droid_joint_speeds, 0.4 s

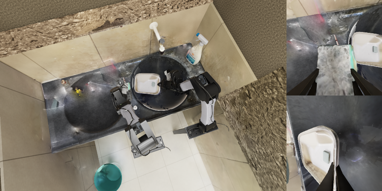R joints 9 125 50 22 -28 44, 405 -41 -55, 44 56 -70, -26 -67 -70, 4. L joints 13 95 46 -2 16 19, 394 235 60, 64 -13 -76, -21 -98 -1, 67. Camera 69 201 1025, 26 -9 -96, -31 -95 0

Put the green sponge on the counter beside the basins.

[0.00, 0.00, 0.00, 0.00, 0.00, 0.00, 1.00, 0.23, 0.43, 0.65, -0.69, 0.41, 0.91, 0.40]
